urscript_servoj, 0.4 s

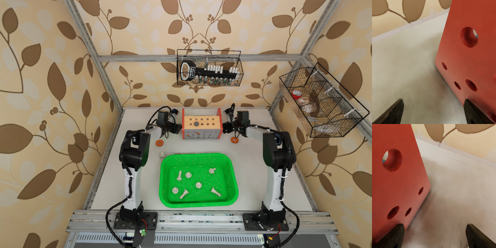R joints 6 125 82 1 -17 -15, 558 -192 53, 68 38 -63, 49 -87 0, 79. L joints -12 126 84 2 16 12, 553 140 54, 65 -42 -63, -53 -85 2, 79. Camera -112 57 875, 63 2 -77, 1 -100 -1
servoj([0.1116, 2.1734, 1.4337, 0.0191, -0.2980, -0.2605]) # right
rq_move(40) # right
servoj([-0.2139, 2.1958, 1.4593, 0.0323, 0.2842, 0.2087]) # left
rq_move(42) # left

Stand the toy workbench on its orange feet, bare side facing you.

servoj([0.0803, 2.1332, 1.4062, 0.0192, -0.3498, -0.2826]) # right
rq_move(38) # right
servoj([-0.1938, 2.1509, 1.4233, 0.0480, 0.2742, 0.2078]) # left
rq_move(39) # left
